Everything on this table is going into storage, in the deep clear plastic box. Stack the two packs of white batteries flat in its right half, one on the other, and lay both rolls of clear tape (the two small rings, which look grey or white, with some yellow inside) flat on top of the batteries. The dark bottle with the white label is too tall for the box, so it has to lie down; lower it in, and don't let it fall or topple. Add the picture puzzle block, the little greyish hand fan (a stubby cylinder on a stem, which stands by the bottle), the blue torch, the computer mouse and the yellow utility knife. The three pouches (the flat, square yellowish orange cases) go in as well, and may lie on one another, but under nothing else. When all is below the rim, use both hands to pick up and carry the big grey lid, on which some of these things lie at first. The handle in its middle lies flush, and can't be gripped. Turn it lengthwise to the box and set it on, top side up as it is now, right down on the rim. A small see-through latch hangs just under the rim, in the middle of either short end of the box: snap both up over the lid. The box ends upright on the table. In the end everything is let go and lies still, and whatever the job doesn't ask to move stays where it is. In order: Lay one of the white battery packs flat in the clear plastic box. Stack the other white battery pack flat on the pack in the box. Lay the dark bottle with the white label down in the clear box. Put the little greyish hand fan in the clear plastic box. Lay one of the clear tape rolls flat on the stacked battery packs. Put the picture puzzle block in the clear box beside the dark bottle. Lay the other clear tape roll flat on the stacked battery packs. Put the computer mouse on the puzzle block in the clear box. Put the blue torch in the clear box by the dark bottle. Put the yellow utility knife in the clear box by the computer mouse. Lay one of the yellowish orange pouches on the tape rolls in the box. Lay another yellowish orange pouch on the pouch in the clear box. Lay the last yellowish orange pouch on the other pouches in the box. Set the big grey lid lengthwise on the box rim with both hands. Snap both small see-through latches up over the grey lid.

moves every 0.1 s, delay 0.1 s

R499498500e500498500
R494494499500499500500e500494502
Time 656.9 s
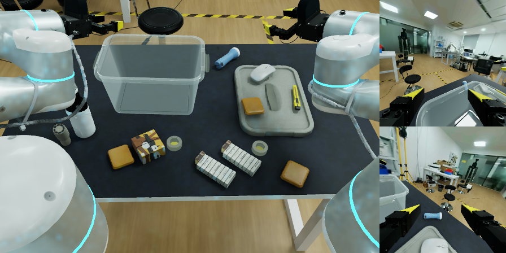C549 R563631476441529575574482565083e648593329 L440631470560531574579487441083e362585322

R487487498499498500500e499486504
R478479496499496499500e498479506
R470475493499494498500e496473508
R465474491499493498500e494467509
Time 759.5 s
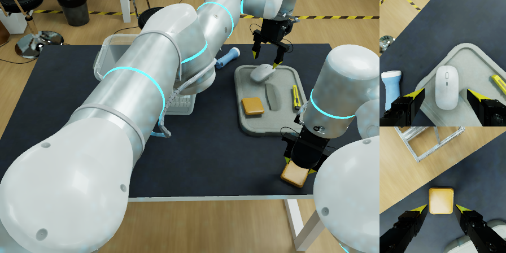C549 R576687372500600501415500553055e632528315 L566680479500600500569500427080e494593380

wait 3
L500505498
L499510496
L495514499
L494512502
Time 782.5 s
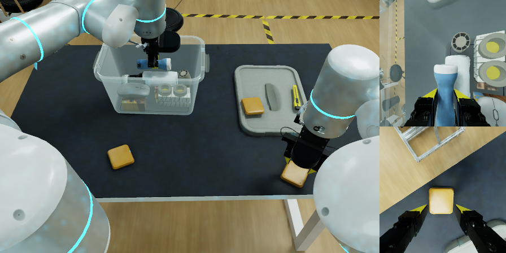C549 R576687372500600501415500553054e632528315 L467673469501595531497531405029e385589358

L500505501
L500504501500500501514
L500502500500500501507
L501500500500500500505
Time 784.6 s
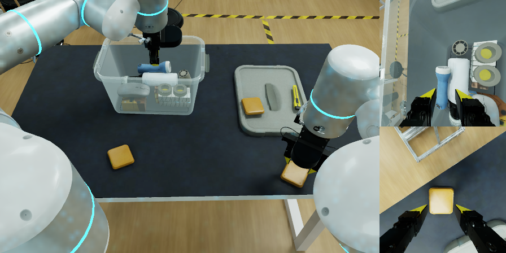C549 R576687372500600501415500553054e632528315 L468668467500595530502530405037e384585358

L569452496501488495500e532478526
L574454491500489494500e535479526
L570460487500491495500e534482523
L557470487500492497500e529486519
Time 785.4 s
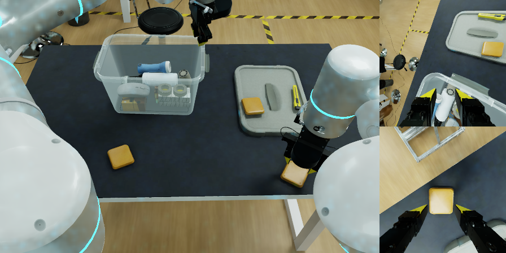C549 R576687372500600501415500553054e632528315 L504644462500596529533527410037e403574371

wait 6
L503500500499499499500e503500502
L512502502498496498500e511500506
L524506506498492498500e523499513
L539511507497489497500e536499519
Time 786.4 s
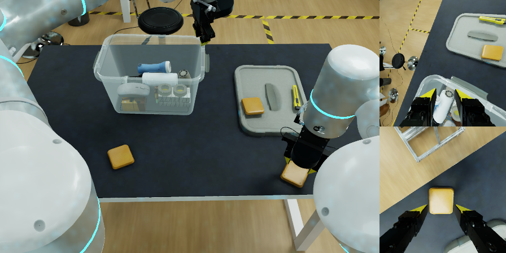C549 R576687372500600501415500553054e632528315 L507644463501596527538525411037e406574373

L553515506495487496500e547500523
L563519506494484495500e557502524
L571524504494481495500e566505524
L576529499493480496500e573508521
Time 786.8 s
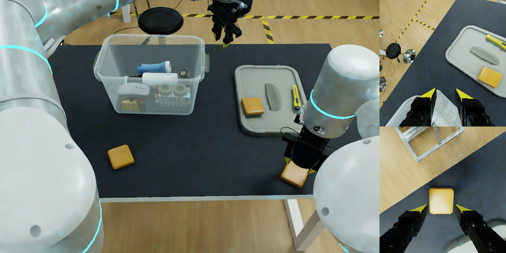C549 R576687372500600501415500553054e632528315 L526650466502598521561516422037e423574380

L580533493492479497500e578510517
L582536488493478498500e581513512
L582538483493479498500e581516506
L580540477493479498500e578519500
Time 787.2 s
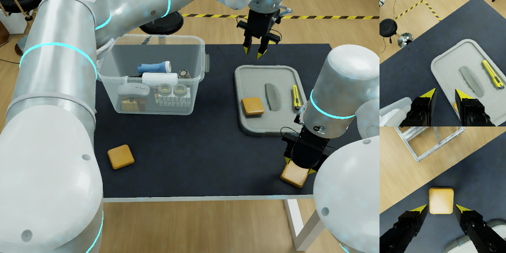C549 R576687372500600501415500553054e632528315 L554661464502599511585505447037e450577386

L572541475494480500500e574520495
L563539473494482501500e567520491
L556535472495484500500e558519489
L545529475496487500500e547517488
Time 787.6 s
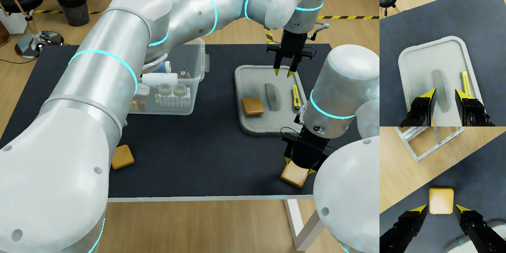C549 R576687372500600501415500553054e632528315 L579676455501600503597500476037e475584385

L532523480497491501500e535513490
L519515488498495501500e523509493
L509506495e511504496
L503501499
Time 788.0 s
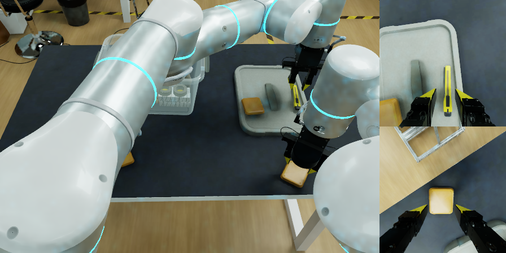C549 R576687372500600501415500553054e632528315 L590683448500600499599500487037e487589382

hold
hold
hold
L501505499
L501510499
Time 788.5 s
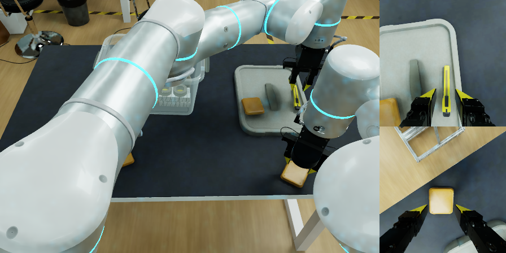C549 R576687372500600501415500553054e632528315 L591683448500600499599499488037e488589381

L500510499
L500509499
L501509499
L500510499
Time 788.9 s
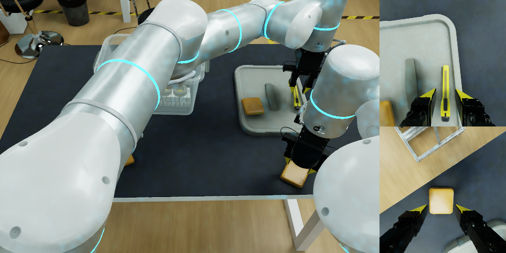C549 R576687372500600501415500553054e632528315 L591687448500600499599499488037e489590381

L500509499
L500508500
L500506500
L500503500500500500463
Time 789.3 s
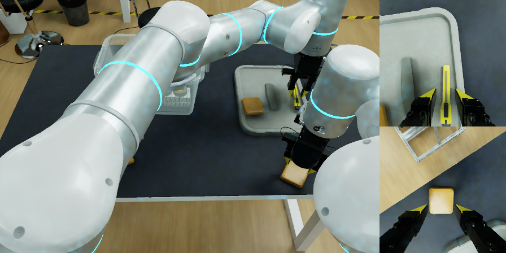C549 R576687372500600501415500553054e632528315 L591690448500600499599500488037e490591381

L501500500500500500463
L500500500500500500478
L500500500500500500487
L500500500500500500487
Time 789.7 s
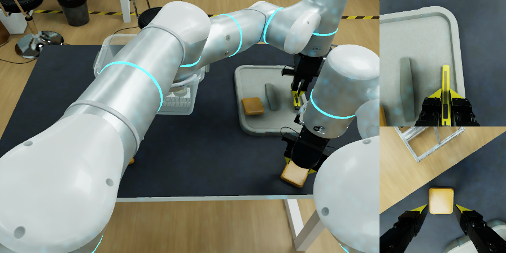C549 R576687372500600501415500553054e632528315 L591690448500600499599500488014e490592381

L500500500500500500487
L500496500
L500492500
L501489500
L500488501
L499488502
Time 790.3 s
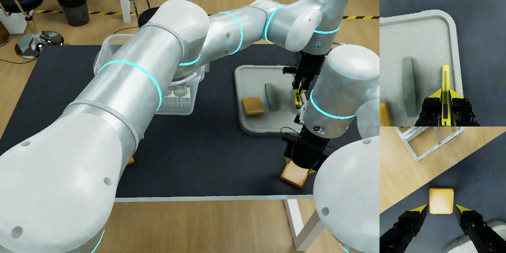C549 R576687372500600501415500553054e632528315 L591688447500600499599500488014e490591381

L499488502
L498493501
L499497501
L498500501
